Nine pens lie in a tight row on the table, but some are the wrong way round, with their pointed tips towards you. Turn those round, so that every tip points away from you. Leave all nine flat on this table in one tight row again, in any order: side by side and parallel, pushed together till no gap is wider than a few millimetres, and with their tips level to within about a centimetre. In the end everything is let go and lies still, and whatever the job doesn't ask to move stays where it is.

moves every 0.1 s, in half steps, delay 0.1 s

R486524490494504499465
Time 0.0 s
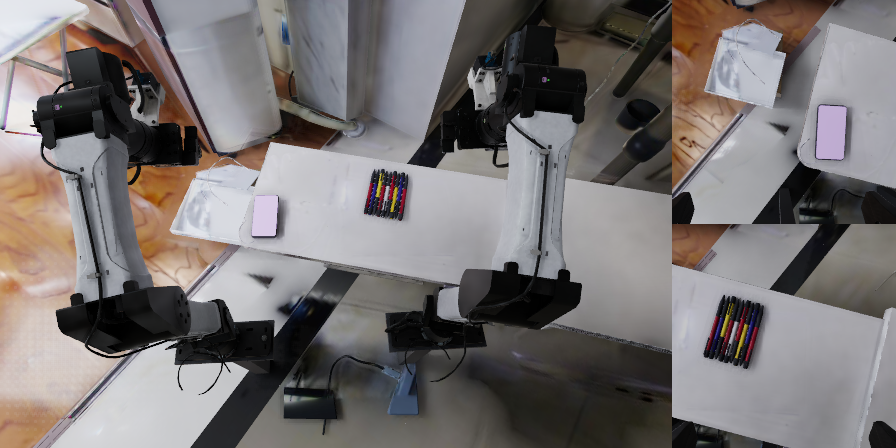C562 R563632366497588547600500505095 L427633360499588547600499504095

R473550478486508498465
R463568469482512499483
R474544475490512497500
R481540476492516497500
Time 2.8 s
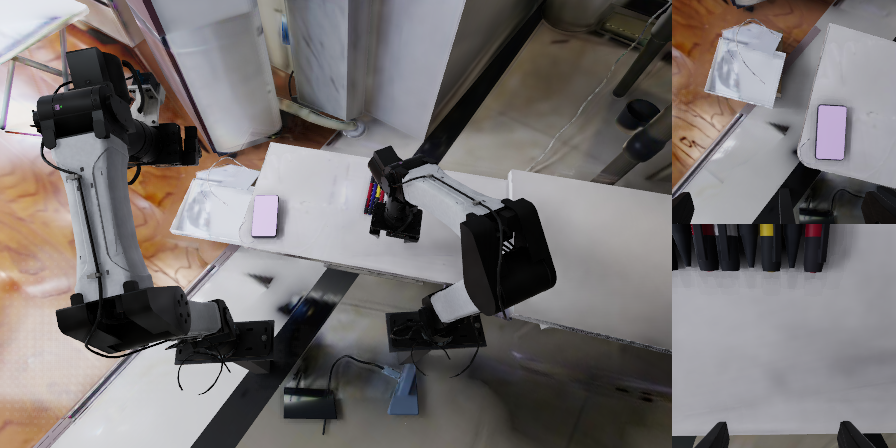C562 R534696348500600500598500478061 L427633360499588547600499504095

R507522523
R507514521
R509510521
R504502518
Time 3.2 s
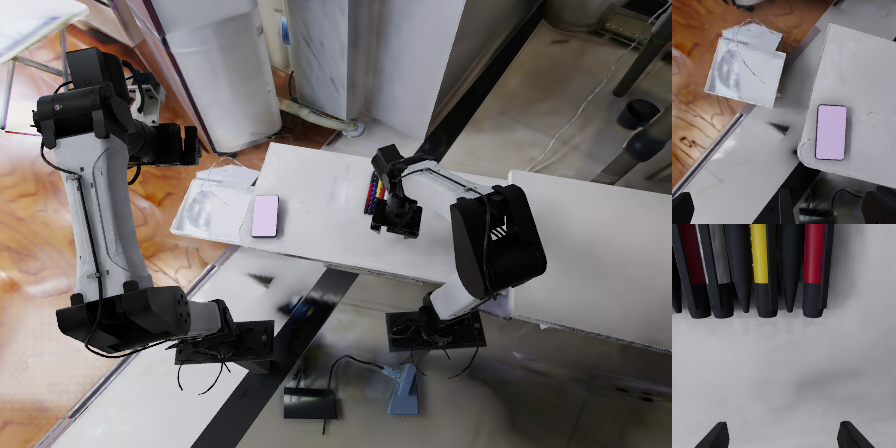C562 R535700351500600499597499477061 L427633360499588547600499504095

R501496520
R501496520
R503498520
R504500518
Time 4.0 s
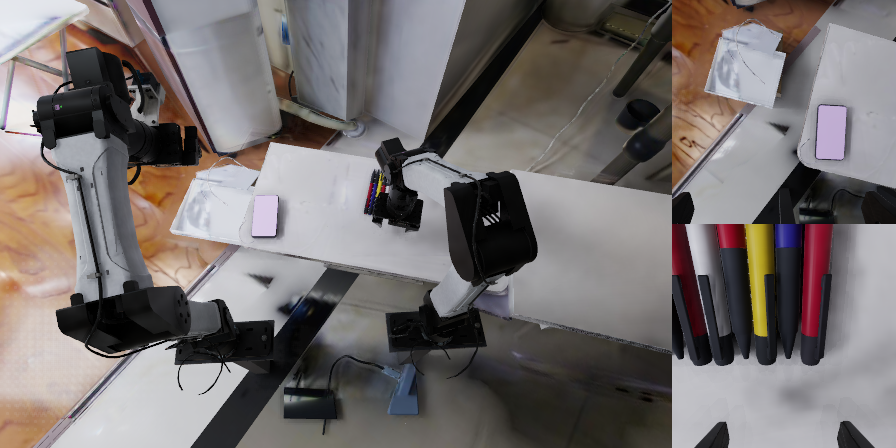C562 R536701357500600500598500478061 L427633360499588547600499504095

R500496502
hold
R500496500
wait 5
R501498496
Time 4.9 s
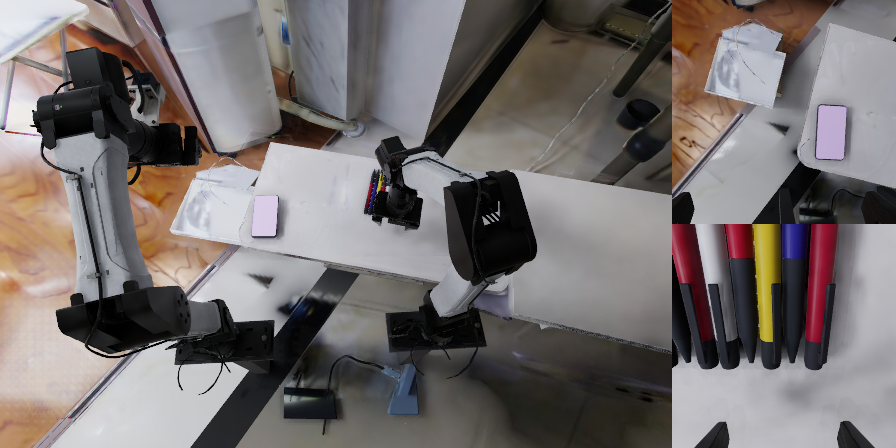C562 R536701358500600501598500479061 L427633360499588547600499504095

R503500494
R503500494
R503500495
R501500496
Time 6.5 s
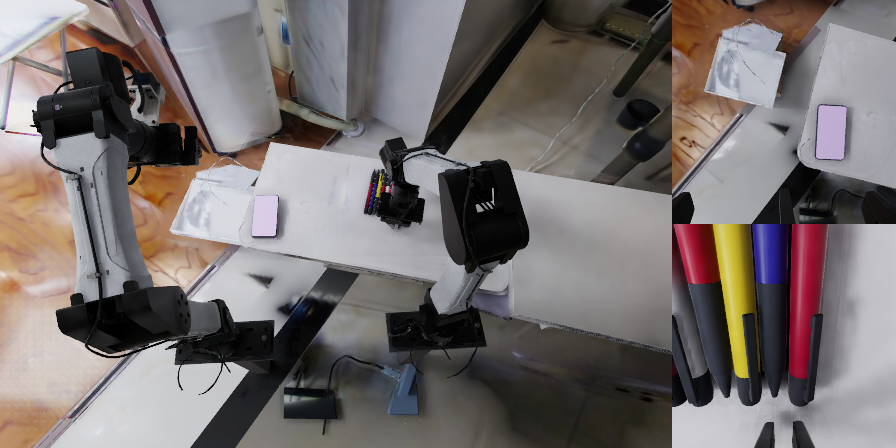C562 R539705359501600496598498479012 L427633360499588547600499504095

R502504526
R502504526
R501504524
R500502518
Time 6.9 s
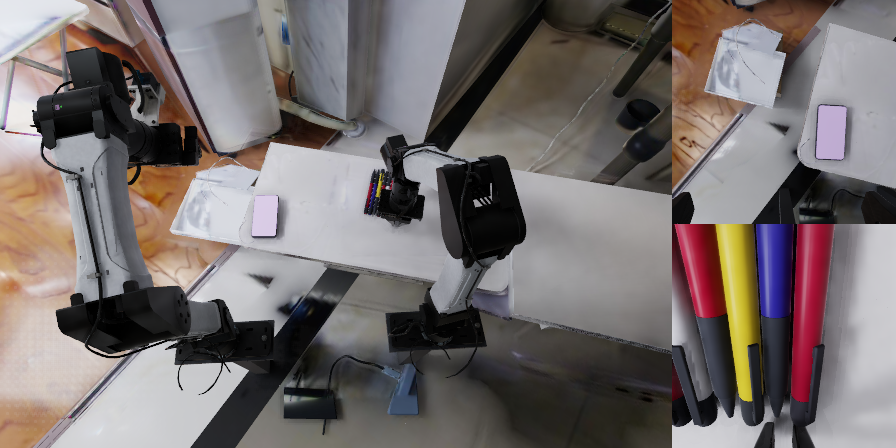C562 R539706362501600497598498479012 L427633360499588547600499504095

R500502512
R499502510
R499500508
R499500508
R499500508
R499500508
R499500508
R499500508
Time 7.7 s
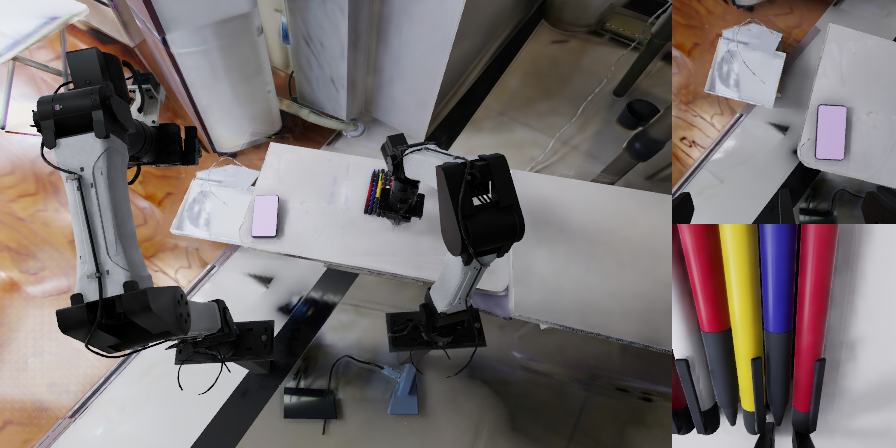C562 R539706363501600498598499480012 L427633360499588547600499504095

R499500506
R501500504
hold
hold
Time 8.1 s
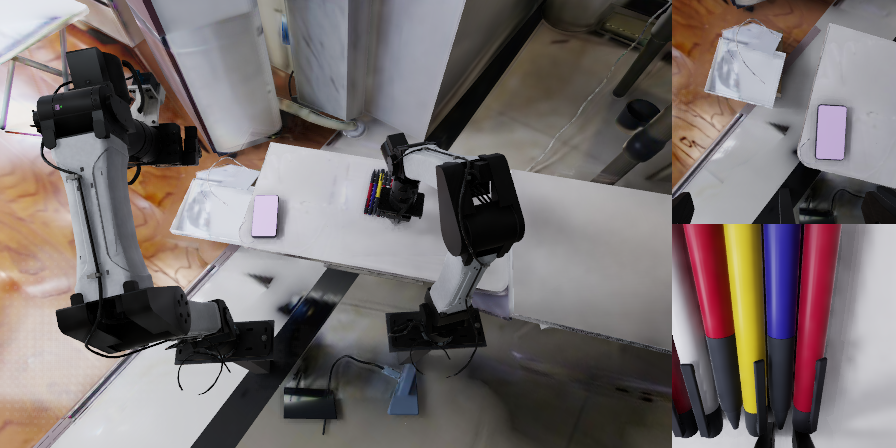C562 R539706363501600498598499480012 L427633360499588547600499504095

hold
hold
R500500502500500500488
R500500502500500500488
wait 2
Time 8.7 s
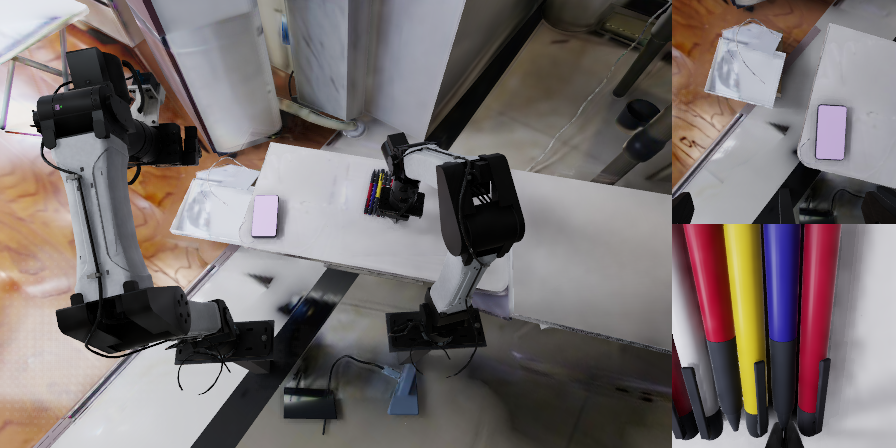C562 R539706364500600499598499480003 L427633360499588547600499504095

hold
R496496484
R492492469
R490488455
R488486443
R487486439
R489488437
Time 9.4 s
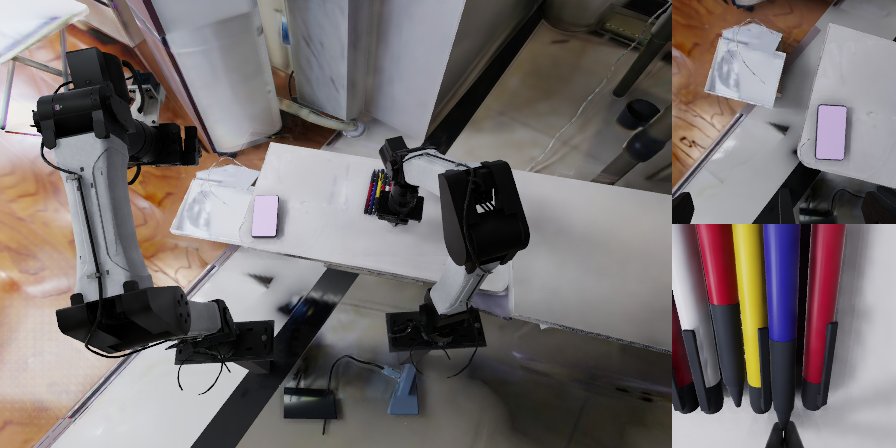C562 R537704359500600500598500481003 L427633360499588547600499504095

R495494448496506499519
R499496464496506499519
R501498476496506499514
R501498478496504499500
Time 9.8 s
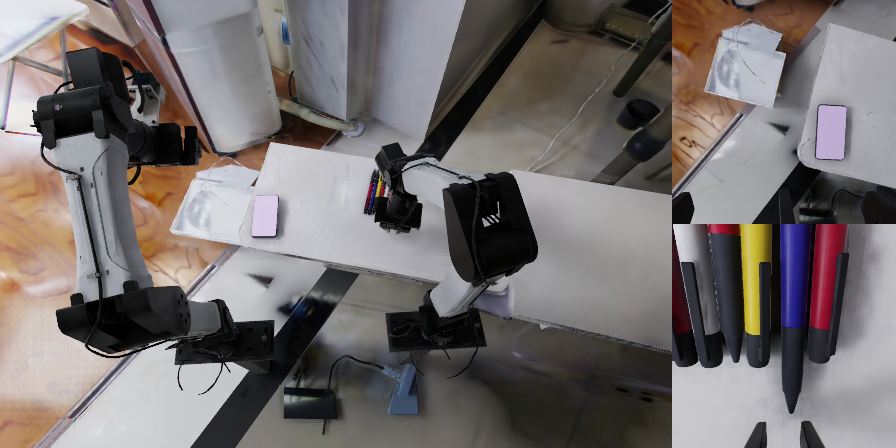C562 R536704355500600500598500480020 L427633360499588547600499504095

R503498477
R501498478
R505502491
R506506503
R508508513
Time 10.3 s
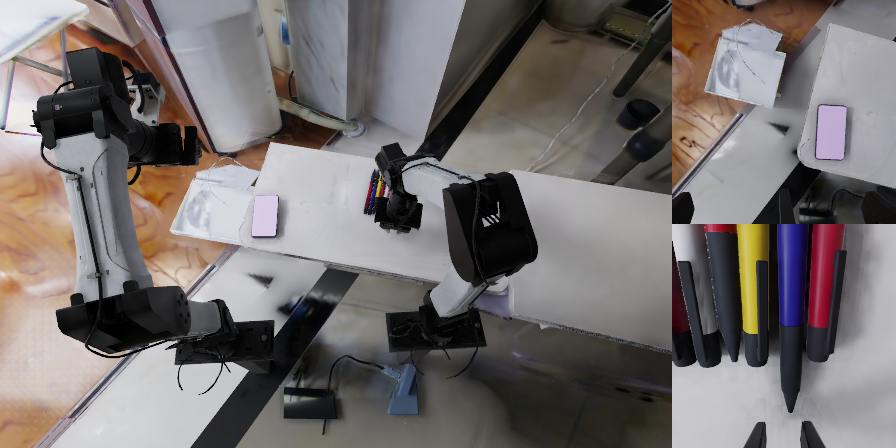C562 R536704355500600500598500480021 L427633360499588547600499504095

R507508519
R507506519
R504502514
R502504512
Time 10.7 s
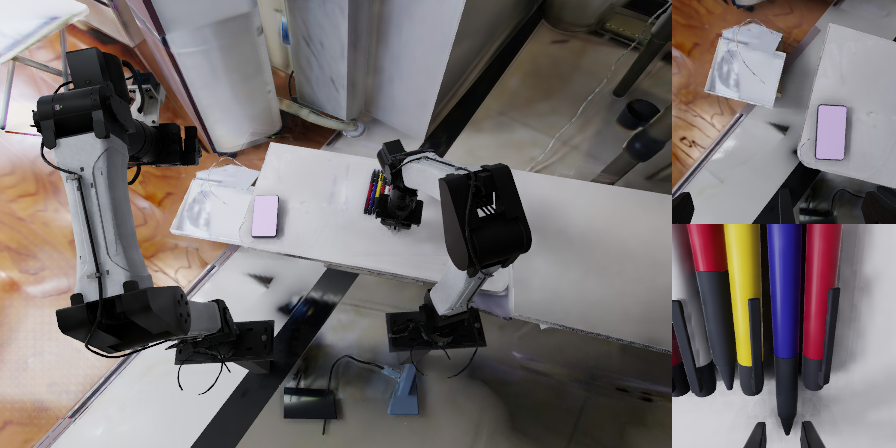C562 R538705358501600498598499479021 L427633360499588547600499504095

R502504512
R504504516
R504504516
R504504514
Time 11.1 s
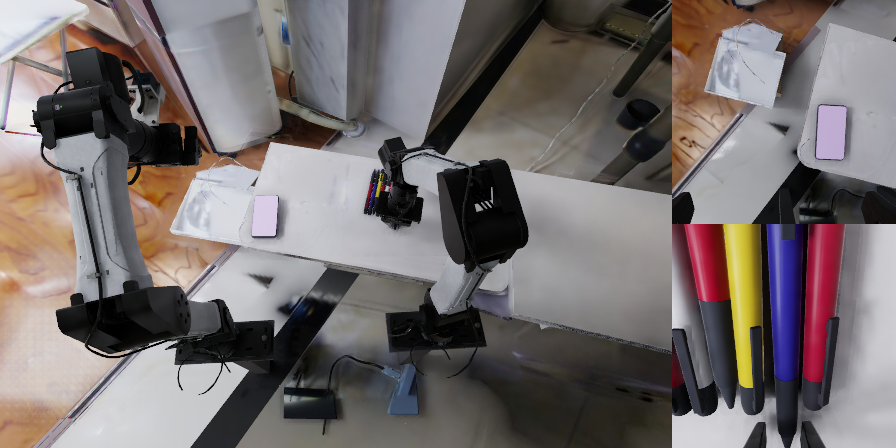C562 R538706361501600498598499479021 L427633360499588547600499504095

R501502506
hold
hold
hold
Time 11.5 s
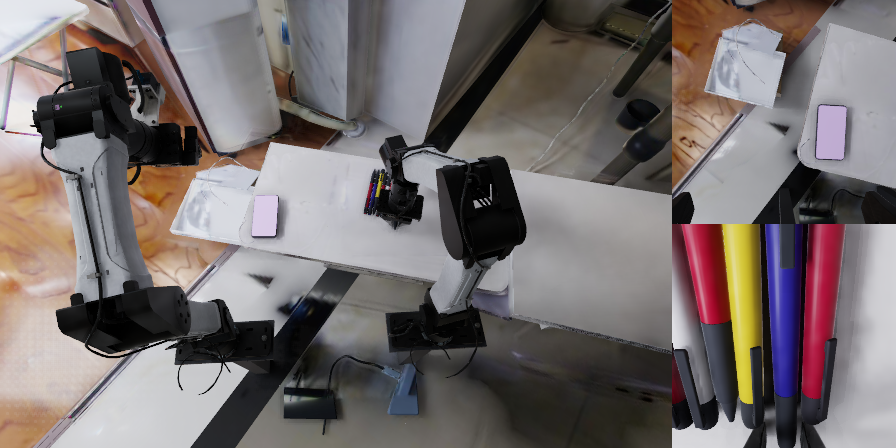C562 R538706362501600498598499479021 L427633360499588547600499504095

R500500500500500500486
R500500500500500500486
R500500500500500500494
hold
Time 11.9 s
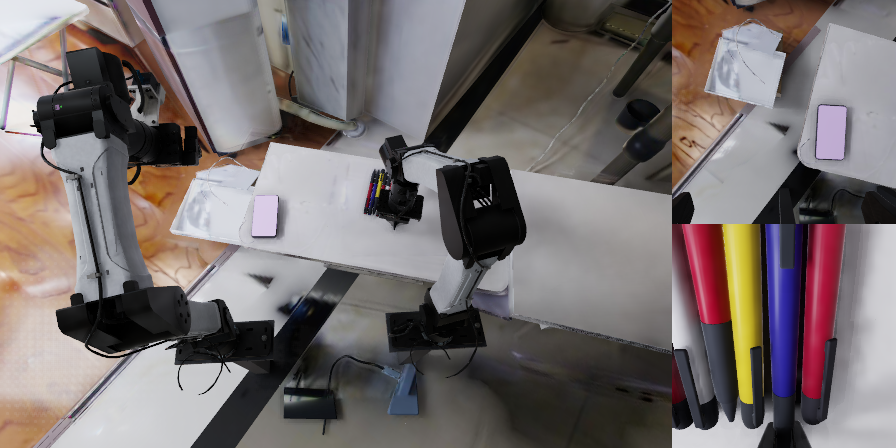C562 R538706362501600498598499479009 L427633360499588547600499504095

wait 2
R500472500500502500500
R500446500500504500500
R508442503500520500500
R516450500500536500500
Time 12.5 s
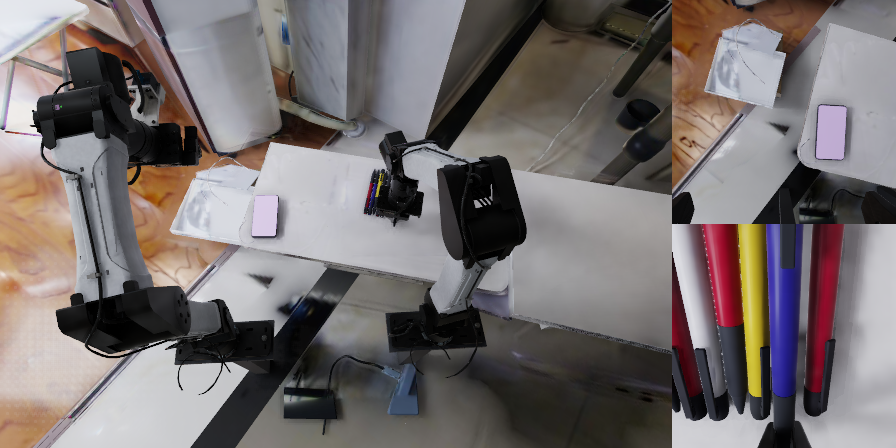C562 R538701364500600500598500478009 L427633360499588547600499504095

R523470495496548501500
R523482493496556501500
R520488497496558501500
R518492500498558500500
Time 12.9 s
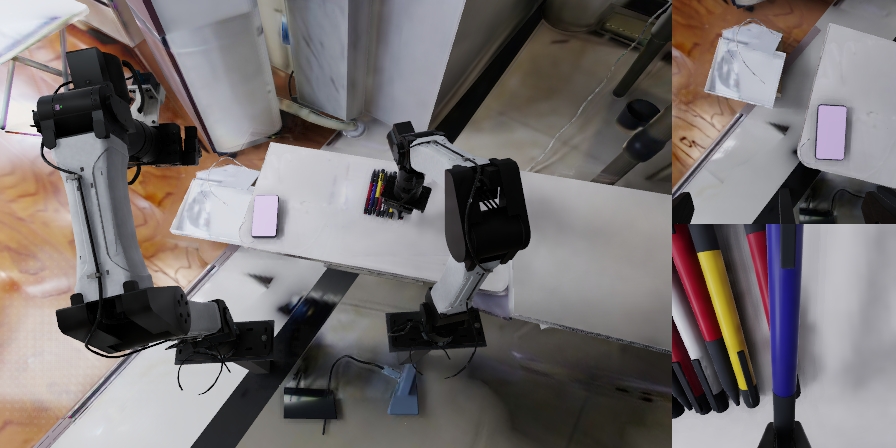C562 R541699365500600499591500459009 L427633360499588547600499504095

R519494503498560500500
R519498503498560500500
R519500503496560501500
R519504503496560501500
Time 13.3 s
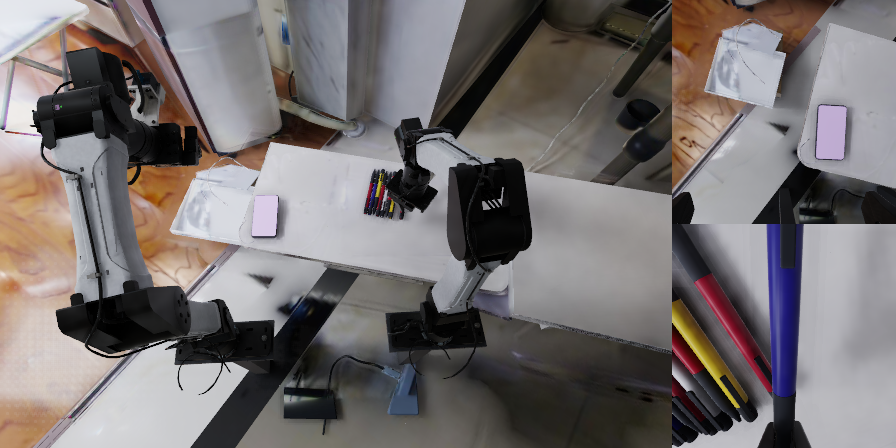C562 R544698367500600500577500436009 L427633360499588547600499504095

R519504503496562501500
R519504503496562501500
R519504507496560501500
R519504507496560499500
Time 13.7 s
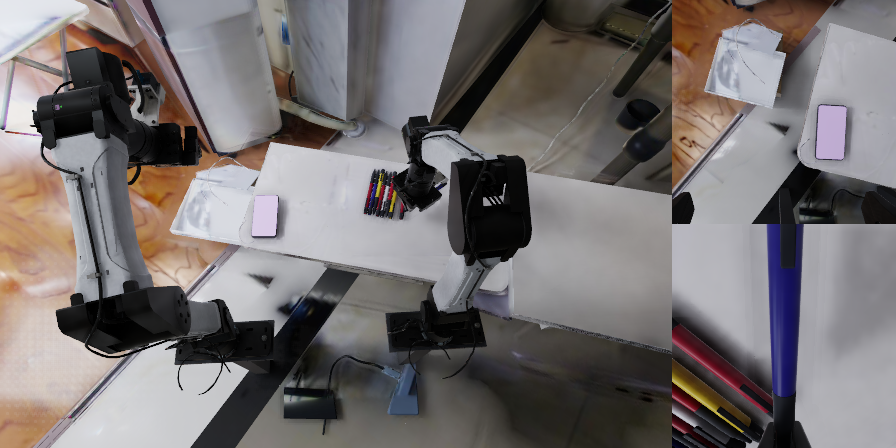C562 R547698369499600500557500418009 L427633360499588547600499504095

R521508509496560499500
R523512509498562498500
R530524514498556498500
R533532520498548500500
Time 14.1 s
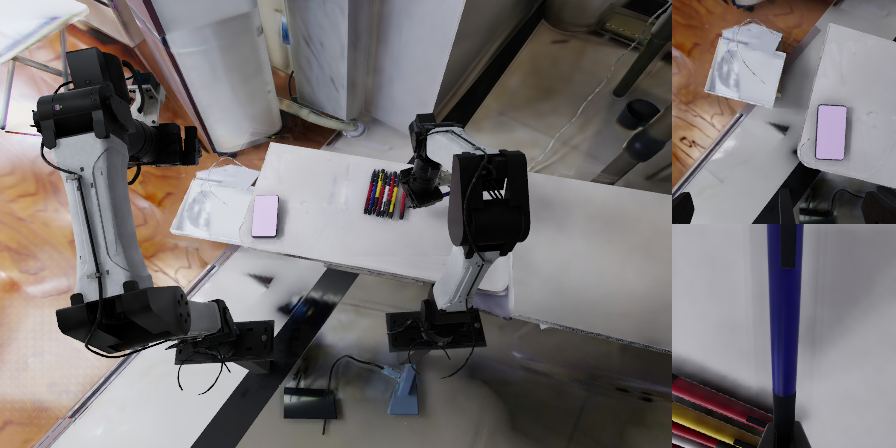C562 R550700371499600499532499405009 L427633360499588547600499504095

R525528519500534500500
R523520521500524500500
R519512522502514500500
R519510522502510500500
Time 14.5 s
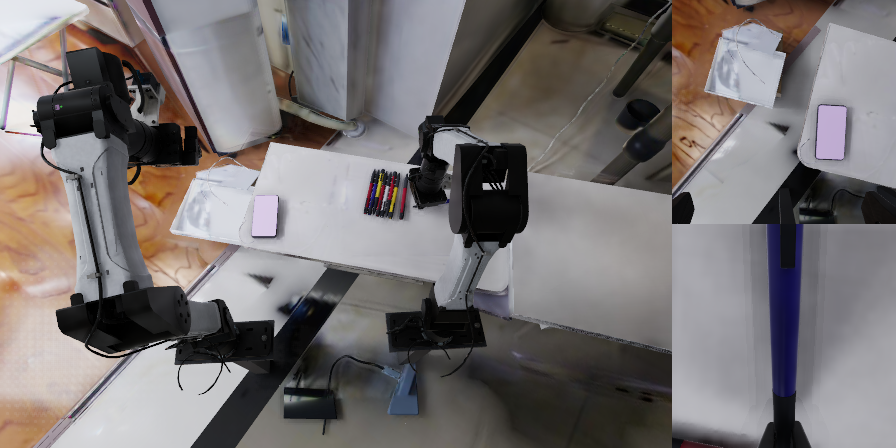C562 R555704375499600498516498401009 L427633360499588547600499504095

R516508512500508498500
R513506506
R513506506
R515506508
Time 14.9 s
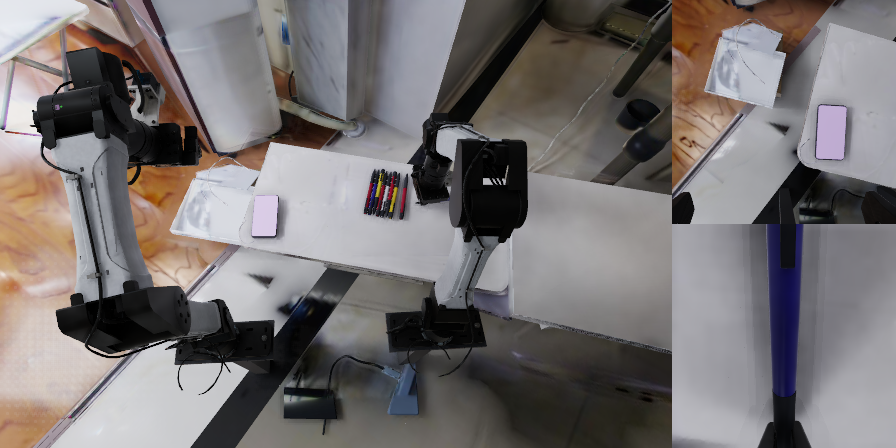C562 R557705377499600499514499401009 L427633360499588547600499504095

R517506508
R515506508
R513504504
R508504499
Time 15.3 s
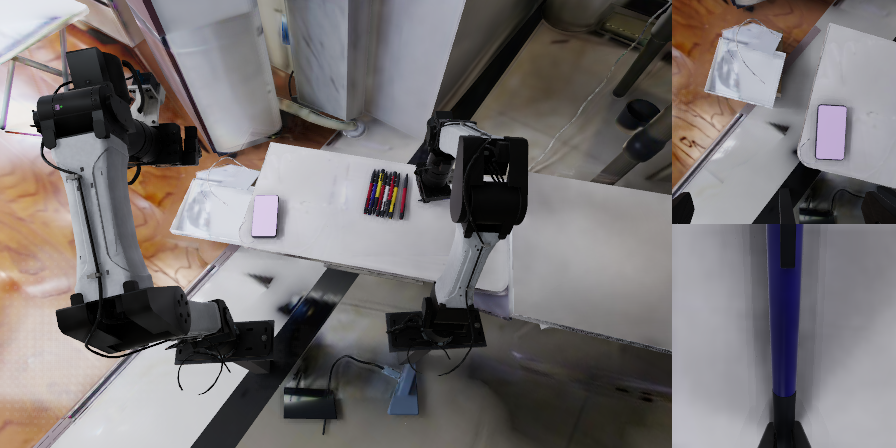C562 R559706379499600499512499401009 L427633360499588547600499504095

R505504495
R503504495
R503504495
R503504495
R503502495
R503502495
R503502495
R503502495
R503502495
R503502495
R503502495
R504500497
R504500497
R502500498
R501500496
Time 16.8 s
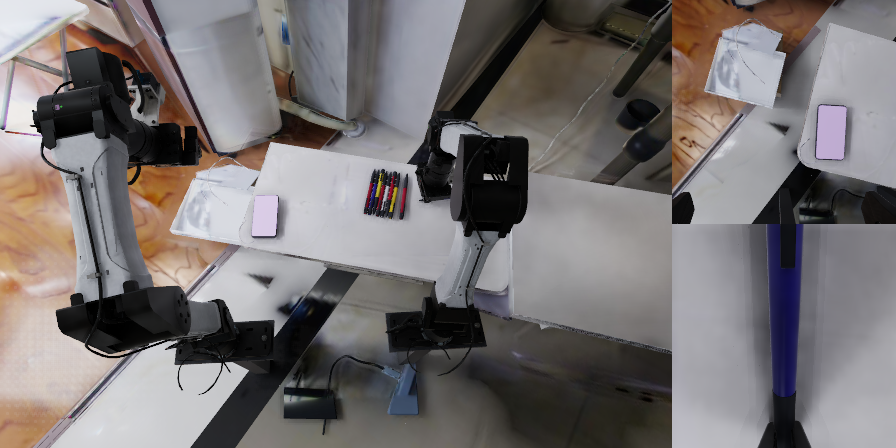C562 R560706379499600499513499401009 L427633360499588547600499504094

R501500496
R501500496
R501500496
R501500496
R501500496
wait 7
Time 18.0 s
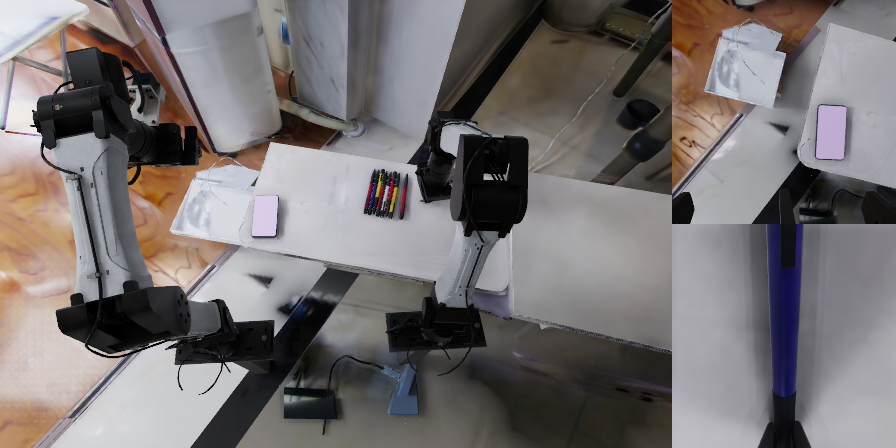C562 R560706379500600498513498401009 L427633360499588547600499504094

R500500500500500500510
R500500500500500500510
R500500500500500500507
hold
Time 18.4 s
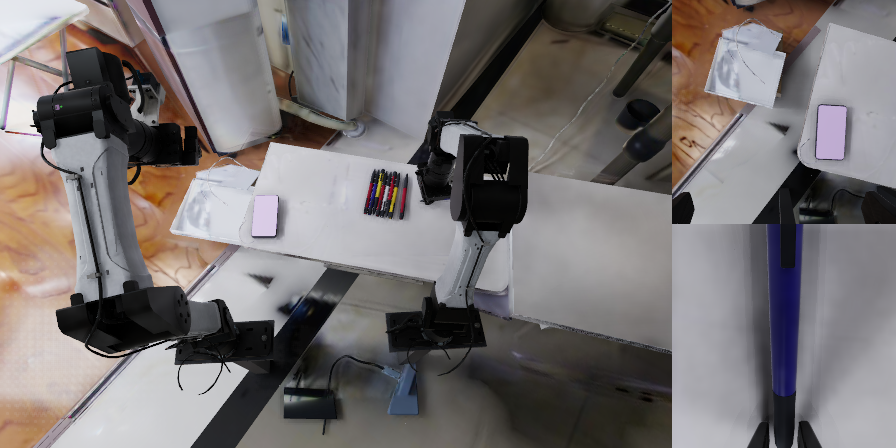C562 R560706379500600498513498401018 L427633360499588547600499504094

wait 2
R500484500
R500466500
R500450502
R501438504
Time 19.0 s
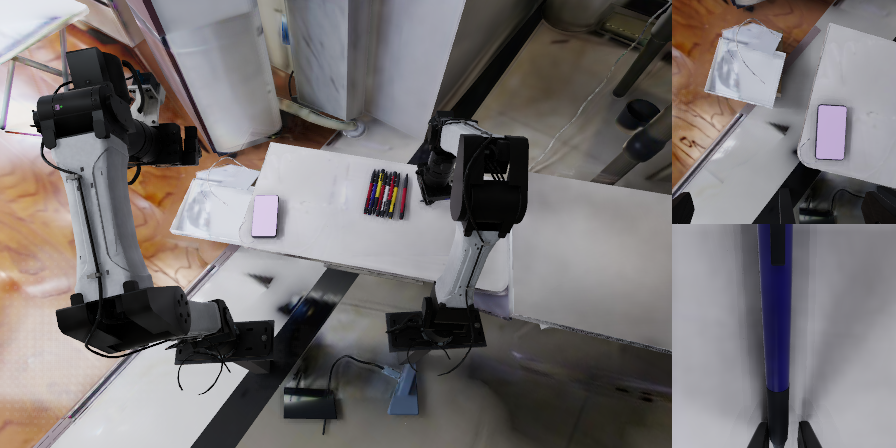C562 R560705378500600496513496401018 L427633360499588547600499504094

R486448490504486501500
R472460474504470501500
R463474463504458501500
R453488454502450502500
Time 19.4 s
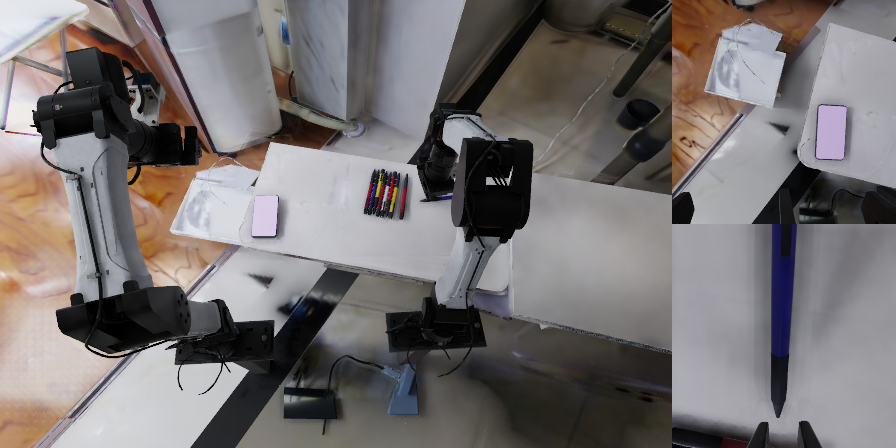C562 R558699376500600497522498402018 L427633360499588547600499504094

R453492454502448502500
R456492460504446501500
R457490466506446501500
R455490468506446501500
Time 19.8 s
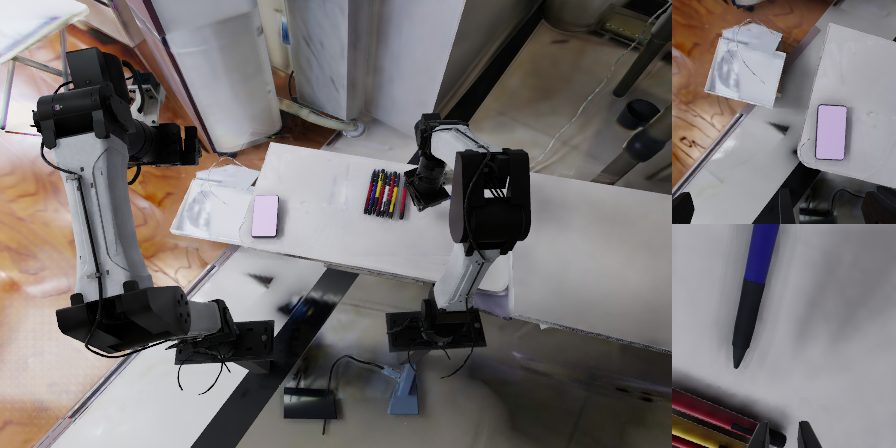C562 R552699369500600495543495410018 L427633360499588547600499504094

R455492468508446503500
R455492468508448503500
R457492470508448503500
R456492472508448503500
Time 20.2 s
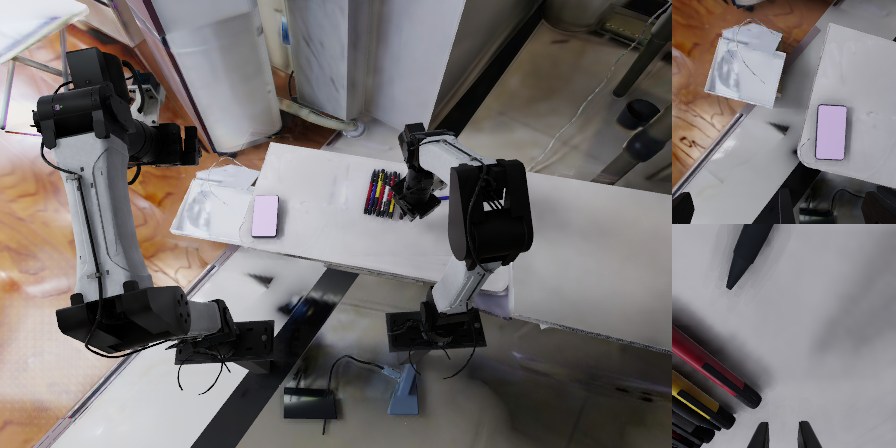C562 R545699362501600494565495424018 L427633360499588547600499504094

R456494472508448503500
R455496470508448503500
R455496470509448505500
R455494470507448505500
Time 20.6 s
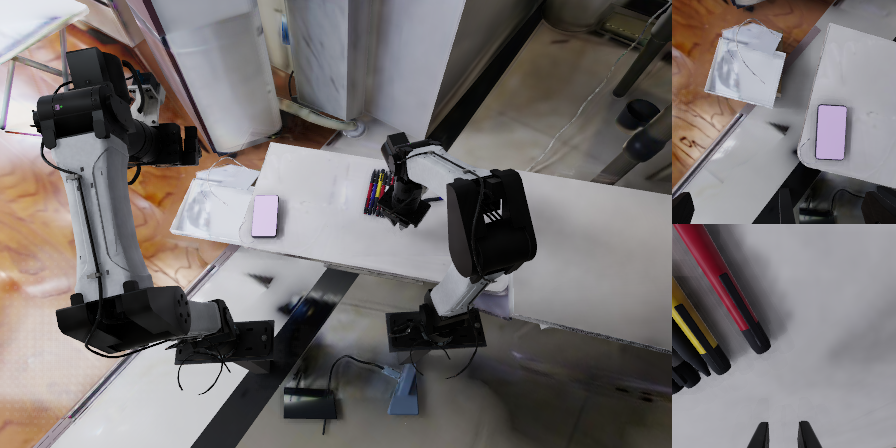C562 R538699355502600495583496444018 L427633360499588547600499504094

R455496470507448505500
R455498470507448505500
R468514490507458505500
R480526513507470505500
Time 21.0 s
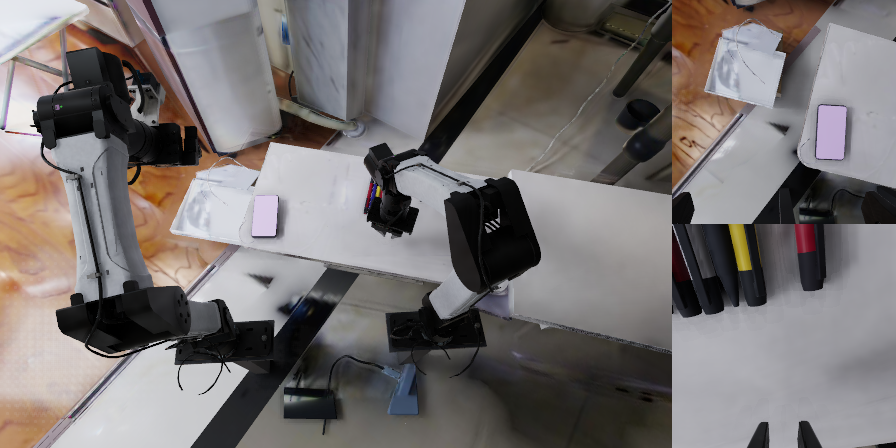C562 R532699349502600495594496467018 L427633360499588547600499504094

R487524524507482505500
R492524529505488503500
R496518533505492503500
R499512535507496505500
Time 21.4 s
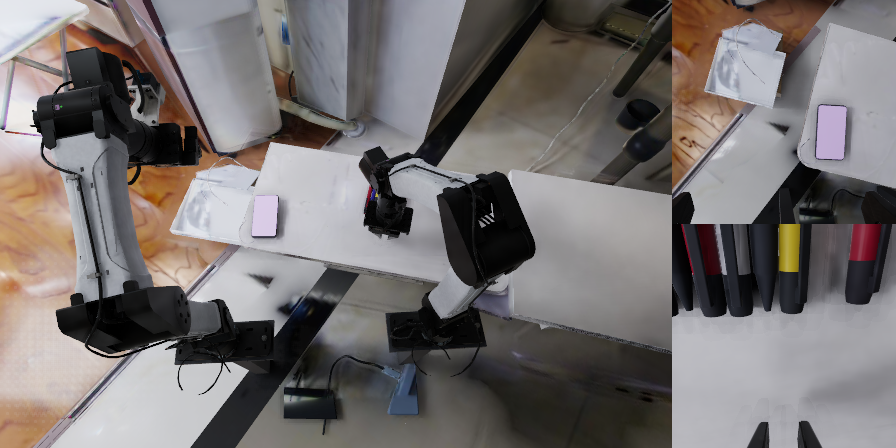C562 R531703351503600495597496477018 L427633360499588547600499504094

R497506535509498505500
R493500535509498505500
R491500536509496505500
R493500537507498505500
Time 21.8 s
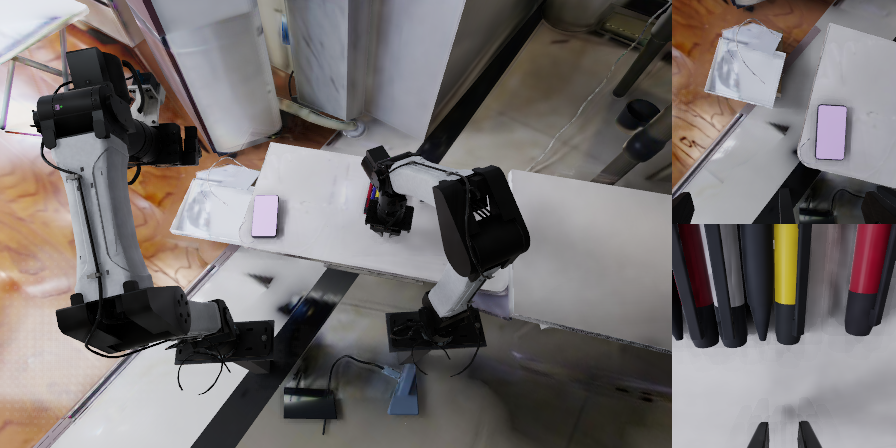C562 R532704353503600495597496478018 L427633360499588547600499504094

R497500535507498505500
R497500535507498505500
R494500529507498505500
R491498523507498505500
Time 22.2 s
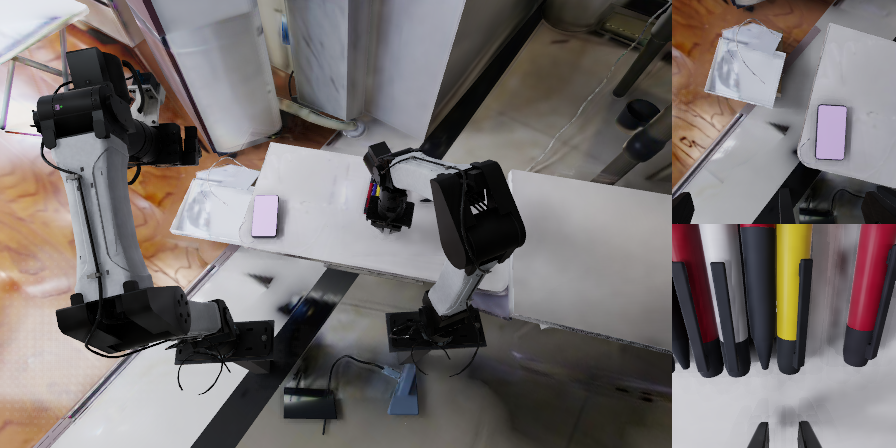C562 R533705356502600495597497477018 L427633360499588547600499504094

R491498519507498505500
R490496518507498505500
R490496518507498505500
R490496518507500505500
R490496518507500505500
R490496518507500505500
R490496518507500505500
R490496518507500505500
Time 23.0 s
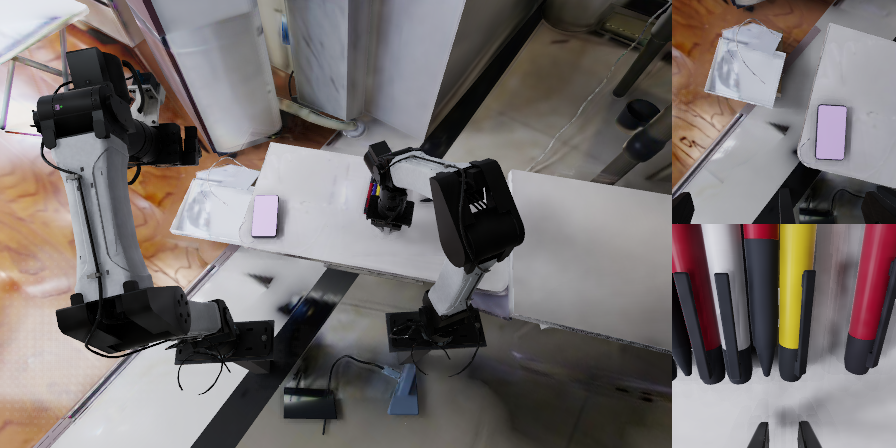C562 R533705357502600496598497478018 L427633360499588547600499504094

R492498515506500503500
R493498511
R497500505
hold
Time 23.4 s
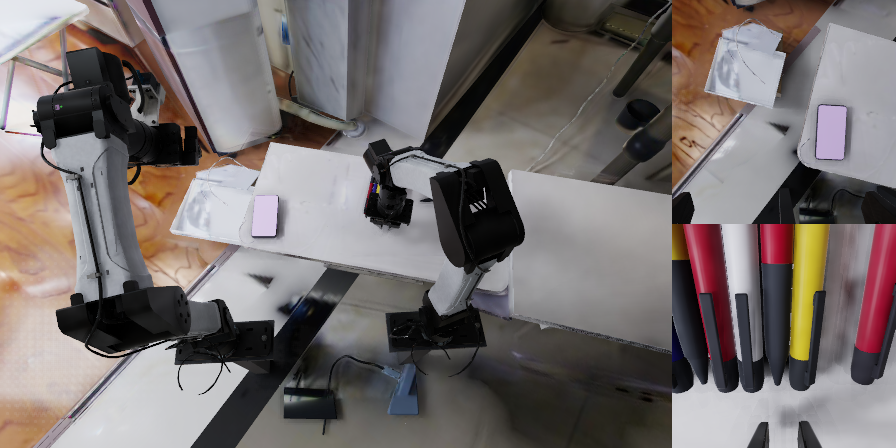C562 R532705358501600498598498478018 L427633360499588547600499504094

hold
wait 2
R499502510500500502493
R502504516500502502493
R502504518
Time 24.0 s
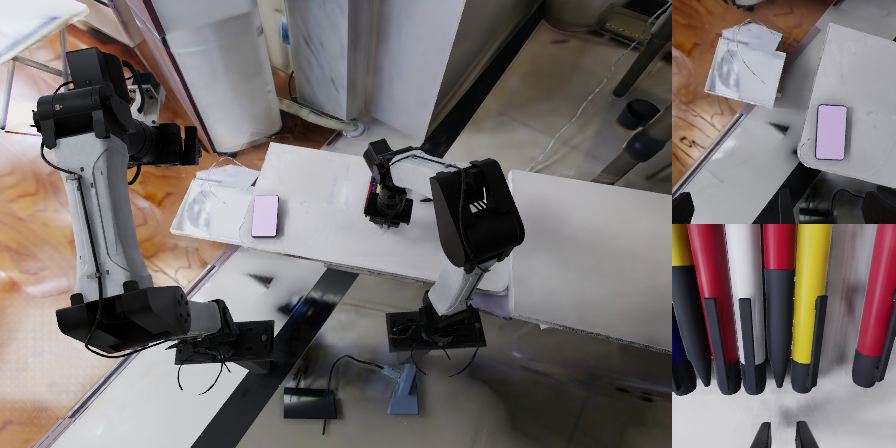C562 R532705359501600499597499478013 L427633360499588547600499504094

R502504518
R500504516
R500504514
R500504514
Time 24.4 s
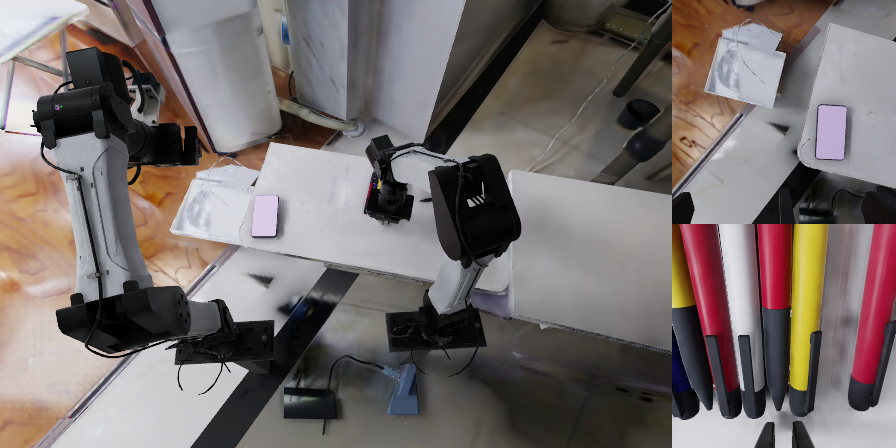C562 R533705362501600499597499477012 L427633360499588547600499504094

R502504514
R502504514
R501504508
hold
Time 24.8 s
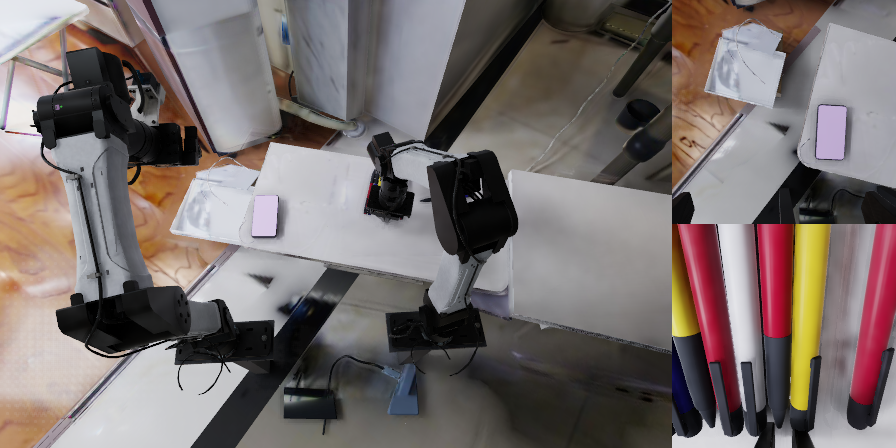C562 R533706364501600499597499477012 L427633360499588547600499504094

hold
hold
R498500500498500500489
R498500500498500500489
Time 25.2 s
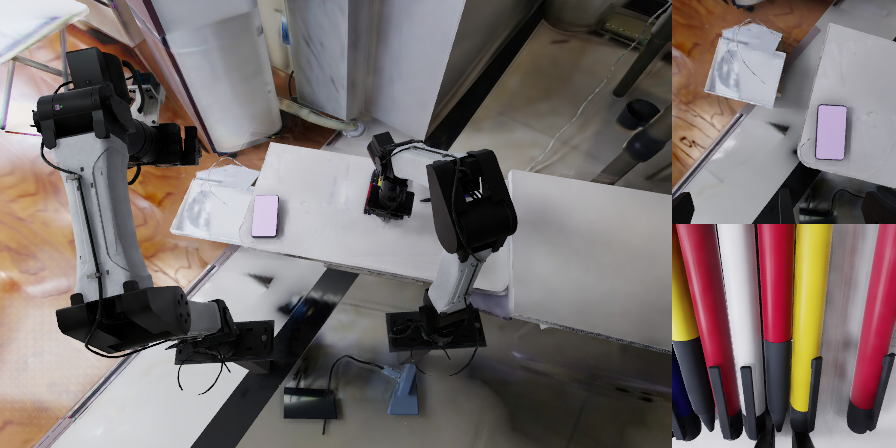C562 R533706364501600499597499477007 L427633360499588547600499504094

hold
hold
R499500496
R495496480
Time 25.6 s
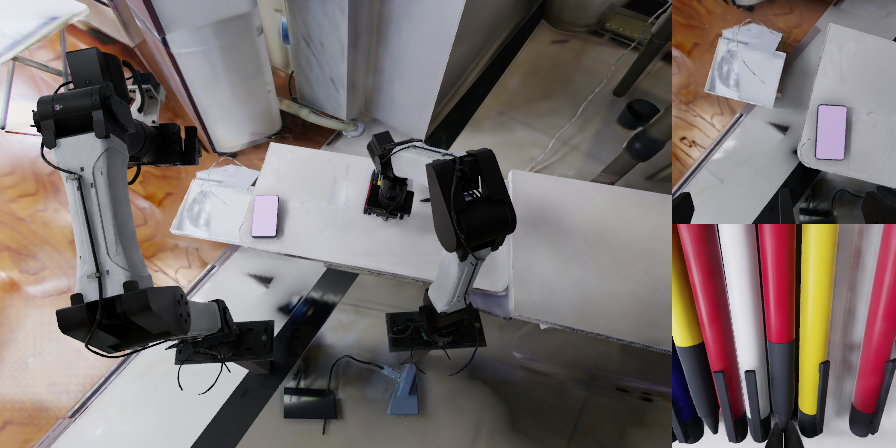C562 R533706365501600499597499477003 L427633360499588547600499504094

R489490467
R487488453
R488486441
R489484435
R489486437
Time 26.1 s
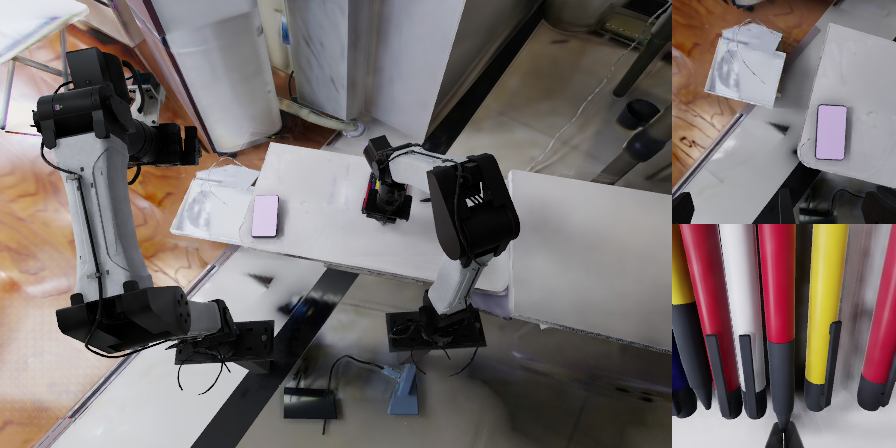C562 R531705361501600499598499478003 L427633360499588547600499504094

R493490450498506500519
R499494466498506500519
R503496477498506500514
R503498479
